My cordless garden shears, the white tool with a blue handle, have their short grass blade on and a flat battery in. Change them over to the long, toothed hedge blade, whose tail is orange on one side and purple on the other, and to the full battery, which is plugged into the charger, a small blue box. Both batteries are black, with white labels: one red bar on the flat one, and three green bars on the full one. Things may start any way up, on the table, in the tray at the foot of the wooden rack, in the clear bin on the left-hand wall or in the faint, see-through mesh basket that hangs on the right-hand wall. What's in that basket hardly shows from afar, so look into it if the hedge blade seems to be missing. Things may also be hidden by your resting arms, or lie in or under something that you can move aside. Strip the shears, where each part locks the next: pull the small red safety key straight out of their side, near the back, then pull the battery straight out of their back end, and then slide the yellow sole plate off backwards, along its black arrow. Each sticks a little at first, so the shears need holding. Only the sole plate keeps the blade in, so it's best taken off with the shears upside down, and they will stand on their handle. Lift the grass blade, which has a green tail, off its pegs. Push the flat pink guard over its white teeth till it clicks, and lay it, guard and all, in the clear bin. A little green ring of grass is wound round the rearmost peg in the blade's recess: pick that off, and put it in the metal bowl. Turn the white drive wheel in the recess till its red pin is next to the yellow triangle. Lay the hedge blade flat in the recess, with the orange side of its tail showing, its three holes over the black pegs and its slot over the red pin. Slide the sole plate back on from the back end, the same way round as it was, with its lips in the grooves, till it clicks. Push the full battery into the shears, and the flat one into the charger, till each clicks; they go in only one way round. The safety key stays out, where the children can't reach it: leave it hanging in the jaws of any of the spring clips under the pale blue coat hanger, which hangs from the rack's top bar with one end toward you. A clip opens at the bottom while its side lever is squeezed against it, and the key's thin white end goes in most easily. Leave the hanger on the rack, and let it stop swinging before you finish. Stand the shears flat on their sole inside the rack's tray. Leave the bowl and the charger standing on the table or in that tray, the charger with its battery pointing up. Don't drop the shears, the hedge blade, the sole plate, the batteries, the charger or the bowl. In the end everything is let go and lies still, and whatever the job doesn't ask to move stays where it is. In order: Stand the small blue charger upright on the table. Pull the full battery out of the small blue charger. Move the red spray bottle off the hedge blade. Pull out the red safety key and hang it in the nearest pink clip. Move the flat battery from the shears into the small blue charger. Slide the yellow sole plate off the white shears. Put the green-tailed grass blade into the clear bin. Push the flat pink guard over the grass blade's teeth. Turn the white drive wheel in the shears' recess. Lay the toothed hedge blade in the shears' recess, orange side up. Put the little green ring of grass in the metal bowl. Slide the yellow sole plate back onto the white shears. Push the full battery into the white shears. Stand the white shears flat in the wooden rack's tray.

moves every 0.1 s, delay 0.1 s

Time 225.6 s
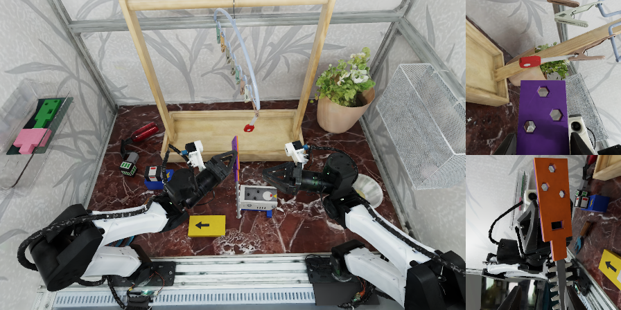C556 R516658338402503519506599516035 L495658357566499575525406476044

R494480501508501509500 L484460506505483481490
R495481502508501509500 L485462505504483482490
R493485501506501509500 L487463502503483481490
R492486501506501509500 L490463500503484480490
R493484500507501509500 L487461503503485481490
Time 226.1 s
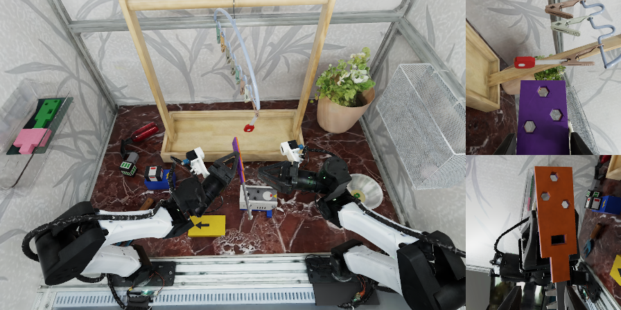C556 R512657339402496518499599517035 L497657355557495582519404481044

R497484501507501507500 L485461506504487483490
R500485500506502506500 L485459507506489485490
R501486499506502504500 L487459507506492486490
R500489499505502503500 L489460506506494487490
R500490499504502503500 L490461506506494487490
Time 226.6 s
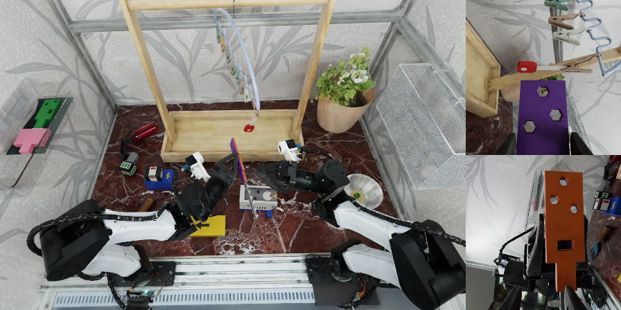C556 R511655339402491517494598519035 L496657354550494586516403484044

R500491499504501503500 L490461505506495488490
R501493499503501502500 L492464504506496489490
R501496499 L493472502505497491490
L496483500503498495490
L498494500
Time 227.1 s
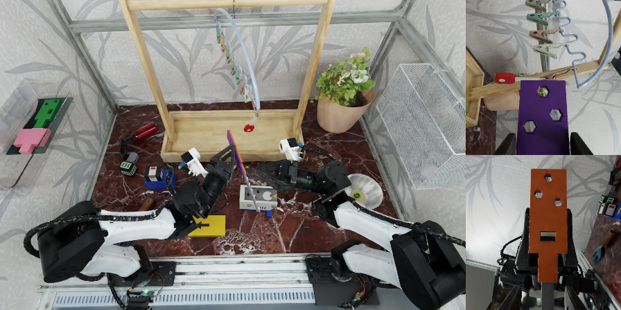C556 R511653339402488518492597523035 L494648355545485588507402479044

hold
L501502500
L502503500
L502503500
L501503500
L501503500
L501502500
L501503500
L501502500
hold
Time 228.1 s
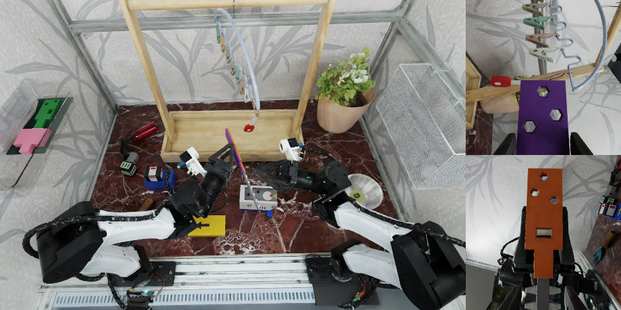C556 R511652339403487519492597523035 L493647355544484588506402479044

hold
hold
hold
hold
R491499502499500499507
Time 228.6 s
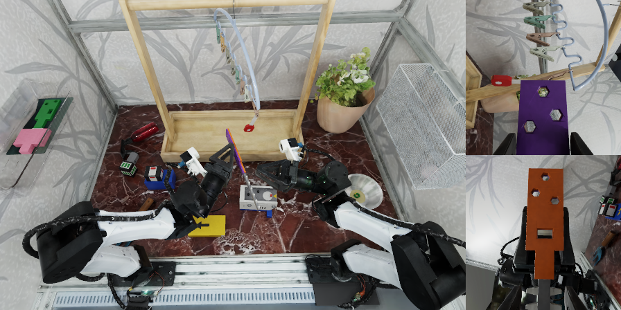C556 R511652339403487519492597523035 L494647355544484588506402479044

R484498504498500499507
R480496507
R482493511
R486491512501503500500
R489491510501503500500
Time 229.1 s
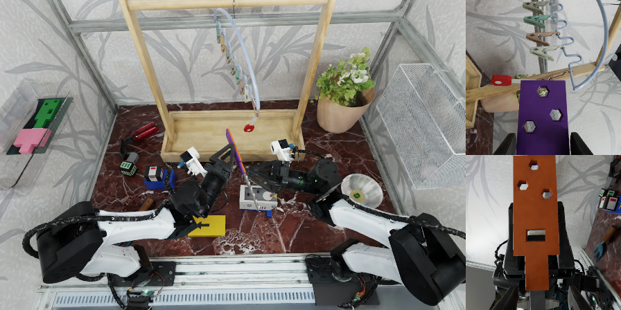C556 R505654339402490516493598518042 L494647355544484588506402479044

R491490510502503501500
R491491509502502501500
R490492509502502501500
R490490508503502501500
R493489507503502501500
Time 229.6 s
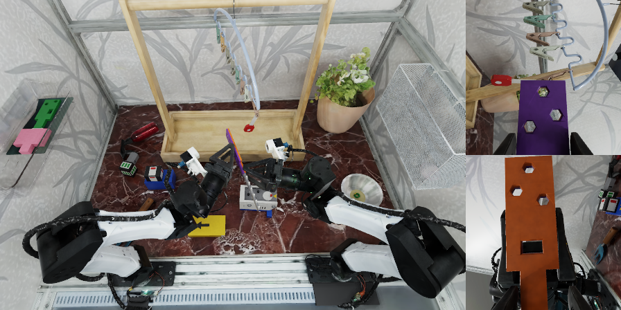C556 R502654340402491517494598517042 L494647355544484588506402479044

R496490506503502501500
R498491506503502501500
R498492505503501501500
R498491505503501501500
R498491504503501501500
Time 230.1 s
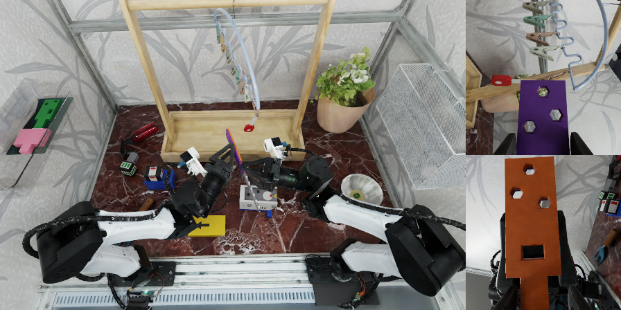C556 R500653341402491518494598517042 L494647355544484588506402479044

R499493504503501501500
R499496502
hold
hold
hold
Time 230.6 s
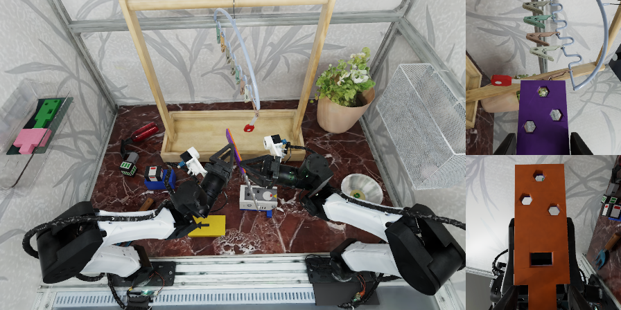C556 R500651342402490519494598520042 L494647355544484588506402479044

hold
R500500500500500500460
R500500500500500500460
R500500500500500500479
R500500500500500500479
R500500500500500500479
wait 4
L500500500500500500540
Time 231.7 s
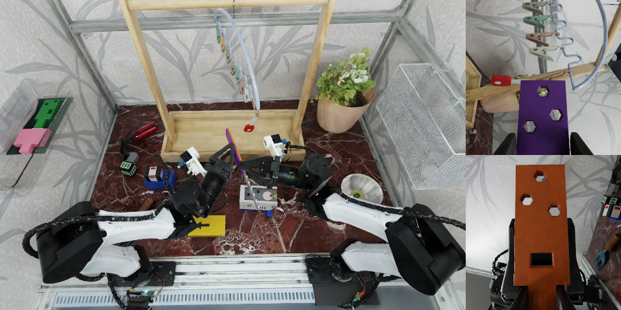C556 R500651342402490519494598520022 L494647355544484588506402479044

L500501500500500500540
L500501500500500500540
R500498499 L501501500500500500511
R501497499 L501502500500500501506
R501497499 L501503500
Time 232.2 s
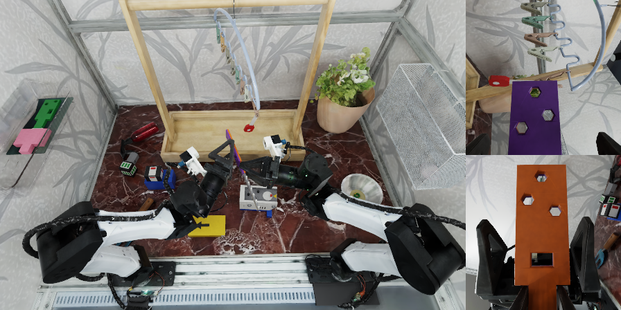C556 R500652342402491519495598519022 L493646355544483588505403478091

R501497499 L501503500
R501497499 L501503500
R501497499 L501503500
R501497499 L501503500
R501497499 L501503500
R501497499 L494506487
R501497499 L487509474500501501500
R501497500 L481510468500501502500
L477509470504505506500
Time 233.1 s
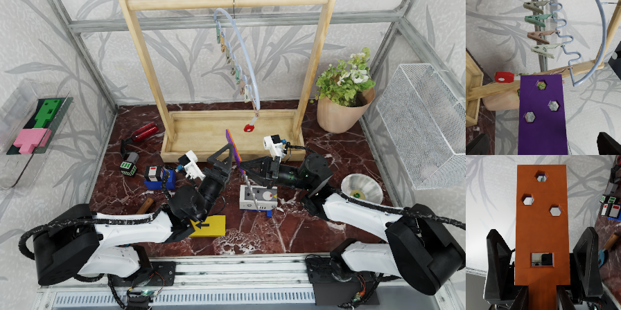C556 R500652342402491519494598519022 L492648351546484587507403478092

L475511476508507511500
R504503495505496496490 L480518481510511518500
R508507490509492490490 L486521485511514521500
R510511484513489485490 L493521486512517523500
R511514482514486482490 L497524484512519524500
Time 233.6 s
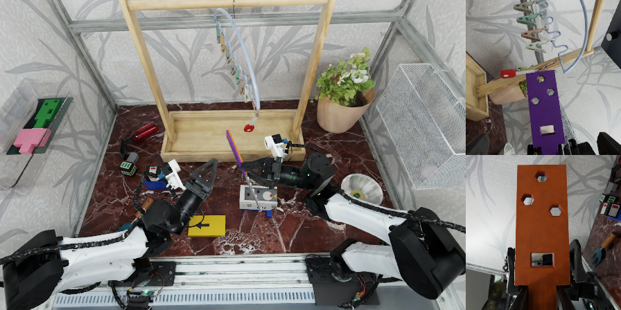C556 R502651340402493516497597525022 L481650343555479581515407466092

R510519480514484480490 L499527482512521525500
R510525480512484479490 L500528480511522526500
R509527482509485481490 L500530479511523526500
R509526483506487483490 L500532477510523526500
R509523484505488485490 L500536477509524526500
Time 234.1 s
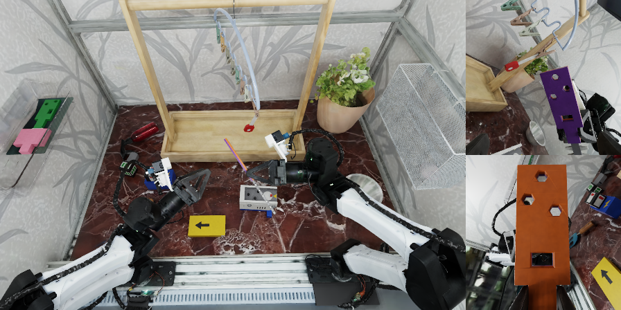C556 R505653336401511503511589545022 L475654340572483567531421447092

R509520485504489487490 L499537476509524525500
R512520484506487486490 L499539476509524524500
R515522483508485483490 L498539474509524524500
R517524484508483481490 L496538473510524523500
R519527482508482480490 L494537474510524522500
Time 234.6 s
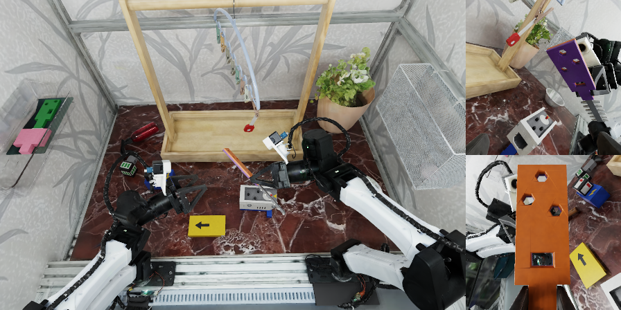C556 R509656335404528496520578560022 L470664337586499550540441430092

R522530481507483480490 L496531477509522518500
R524530480507483479490 L498524479508519514500
R525528483507483479490 L499518482508517512500
R526525486508483479490 L497516484508514510500
R527525489507483480490 L495516487507513510500
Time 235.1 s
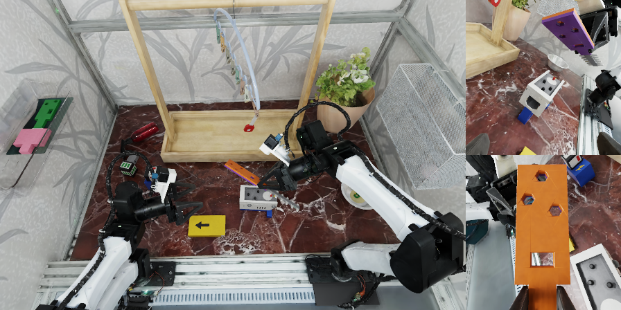C556 R515663334415552488525558577022 L468674332593514533536457417092

R528525490507484480490 L494518487506512510500
R529524491506484480490 L494519487505512510500
R529522492506484480490 L495519486506512509500
R529521494506484480490 L495520484505512509500
R529521494505484479490 L494519484506511508500
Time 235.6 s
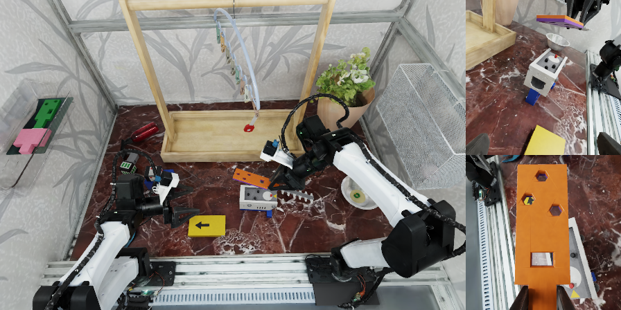C556 R523670337433573489522534591022 L465681331594525524532469410092

R528525493505485479490 L494518484506511508500
R528528493504485480490 L494517484506511508500
R521533490500489485490 L492522483508513511500
R515539487495492490490 L488529483510515515500
R510533485492496494490 L491523484506512512500
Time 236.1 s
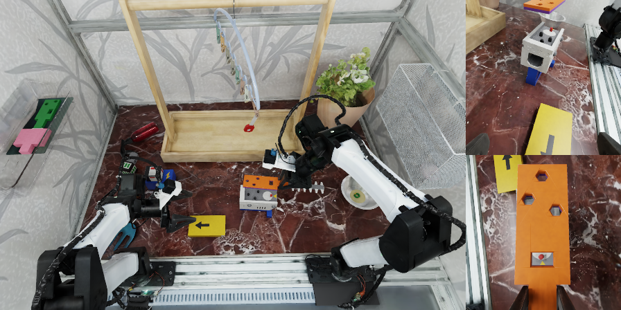C556 R531677341451587495514513598022 L461690328592535516523481405092

R506521486491497496490 L491523483506512512500
R503510488491498498490 L491521483506512512500
R502508486491499499490 L490522485505511512500
R502508485490499499490 L493515487502508509500
R502507484490499499490 L494512488501507507500
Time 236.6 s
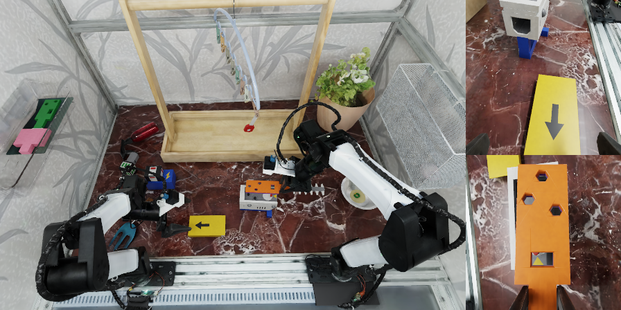C556 R533682341454589495512512599022 L458699326587549508512496401092

R502507484490499499490 L495510488500506506500
R502505485491499499490 L495511488498505506500
R501503487492500500490 L496509488498504505500
R500501491495500501490 L496509488497504504500
R499500495497500501490 L496509488496503504500
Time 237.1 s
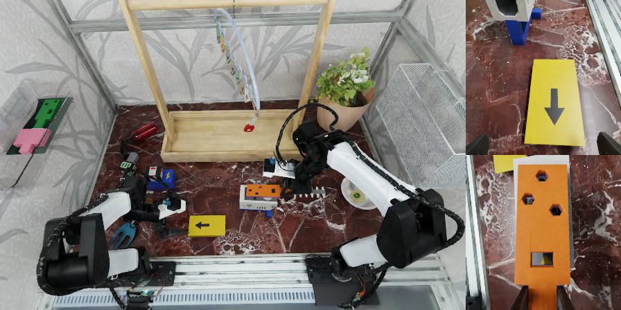C556 R533684338456589489512518598022 L456703325583556506505504400092

R499499498 L496510487496503504500
L498508488496503503500
L499505488495502502500
L500504488494501501500
L501502488493500500500
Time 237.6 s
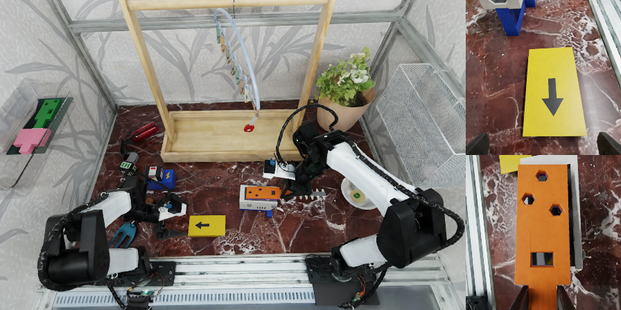C556 R533684337455588487511520597022 L454706324580560505501507400092

L501501489493500499500
L501501489493499499500
L501501489493499499500
L501500490494499499500
L501500493495499499500
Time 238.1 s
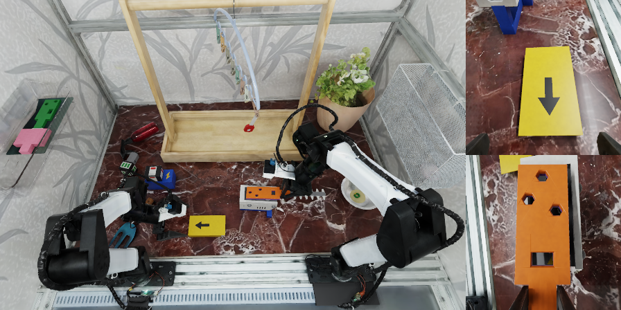C556 R533684337455588487511520597022 L454706323580560503500505400092

L501500496497499499500
hold
hold
hold
hold
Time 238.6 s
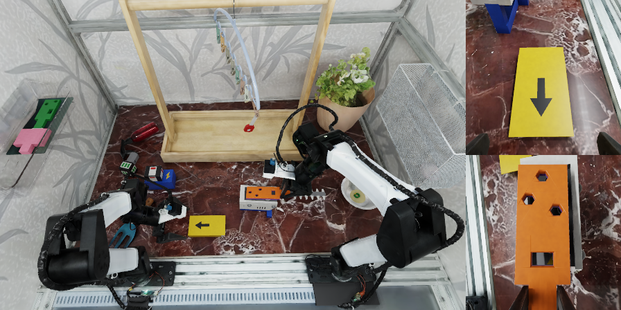C556 R533684337455588487511520597022 L455706321580560501500501400092

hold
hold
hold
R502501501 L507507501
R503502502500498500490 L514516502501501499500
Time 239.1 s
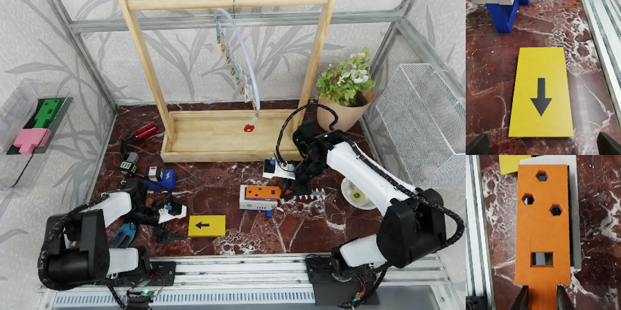C556 R533683337455588487511520597022 L455706321580560501501501400092

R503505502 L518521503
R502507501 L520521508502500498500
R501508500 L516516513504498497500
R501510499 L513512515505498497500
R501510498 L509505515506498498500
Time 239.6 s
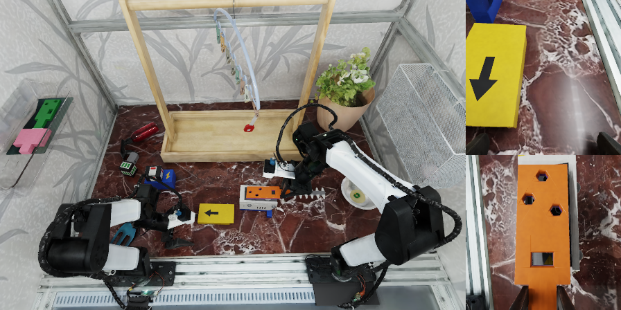C556 R533684338455588486510520597022 L460715319581559498500496400092

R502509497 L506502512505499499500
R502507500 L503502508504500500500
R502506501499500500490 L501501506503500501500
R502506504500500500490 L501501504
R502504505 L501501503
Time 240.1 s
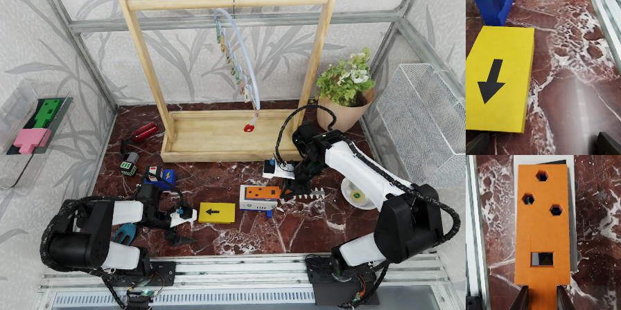C556 R533686338455588486510520597022 L462715321582558501502499400092

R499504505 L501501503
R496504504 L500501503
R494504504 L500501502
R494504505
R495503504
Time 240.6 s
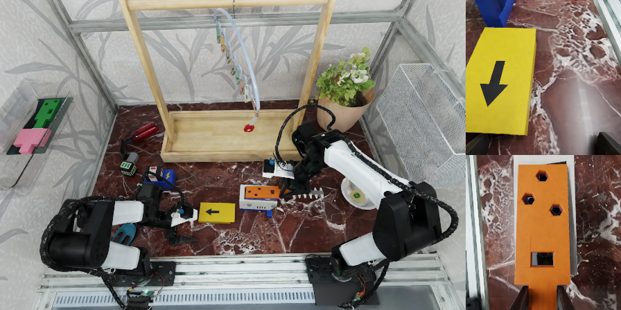C556 R533686339454588485509521597022 L462715322582558502501501400092

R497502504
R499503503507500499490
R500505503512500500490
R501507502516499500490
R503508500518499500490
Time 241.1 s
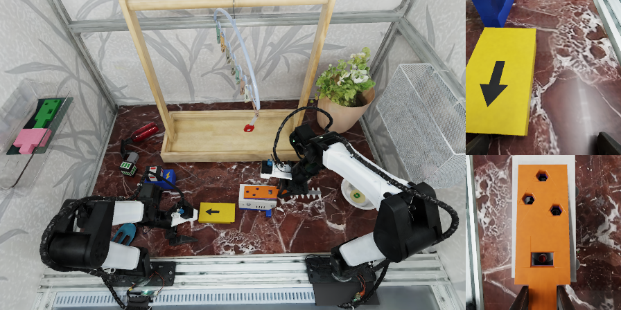C556 R531687339454588489509517598022 L462715322582558502501501400092

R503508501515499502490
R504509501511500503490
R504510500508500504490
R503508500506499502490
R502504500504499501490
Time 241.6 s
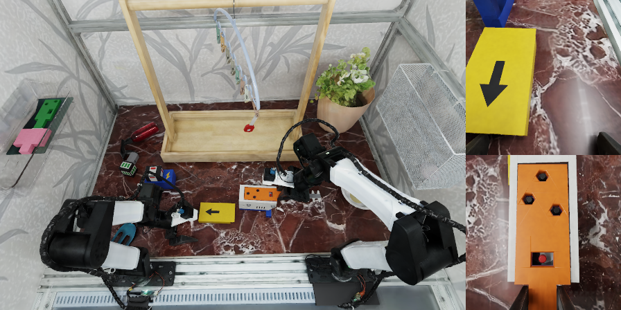C556 R532690339450587501508503600022 L462715322582558502501501400092

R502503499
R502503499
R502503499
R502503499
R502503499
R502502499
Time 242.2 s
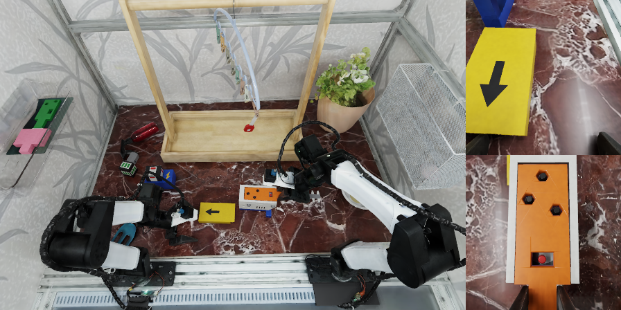C556 R532690339449586503507501600022 L462715322582558502501501400092

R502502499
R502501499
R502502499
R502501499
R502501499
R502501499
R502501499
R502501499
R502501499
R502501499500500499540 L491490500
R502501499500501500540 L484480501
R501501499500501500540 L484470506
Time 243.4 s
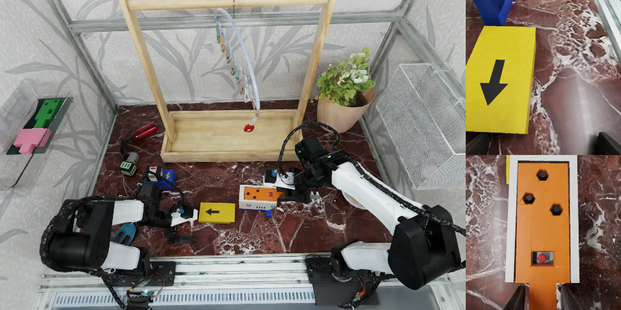C556 R532690339450586503506500600044 L461715323580559502502501400092

R499500500500500501534 L490467506499503497500
R498499501500500501528 L498475498496504496500
R496495501500501504513 L506485499495504496500
R495493501500501506500 L511493500494503496500
R494490500501501508500 L513495505495503496500
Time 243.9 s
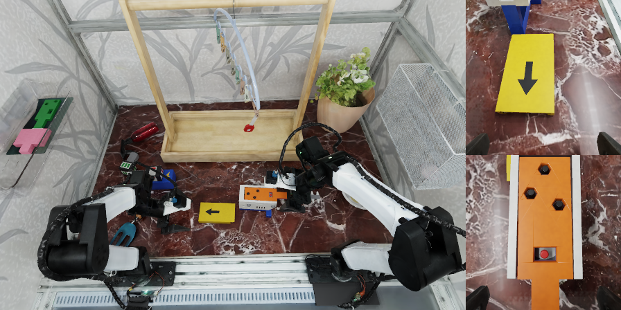C556 R533691338450587504507500600092 L457707329579561503500505400092

R493490500501501508500 L513495508496501495500
R493490499501500508500 L512494510497500495500
R493492500500500508500 L511494509498499495500
R493493501500501508500 L510493509498499495500
R493493500500500507500 L509494509498499495500
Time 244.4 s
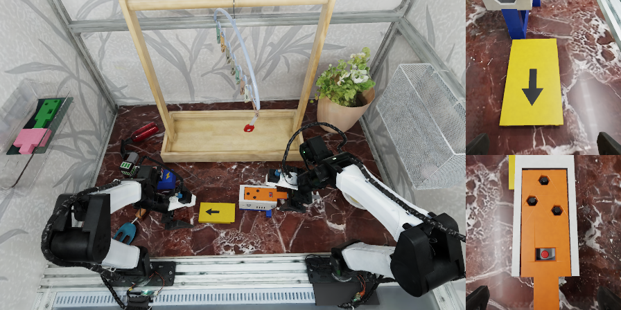C556 R533688338446584505508500600092 L460707331579562499496503400092

R492492501501500507500 L509494509498500495500
R493492501501500507500 L509494507498500495500
R493493502501501506500 L508494504498500495500
R494495502500501505500 L506494502498499496500
R494496502500500504500 L505494500498499496500
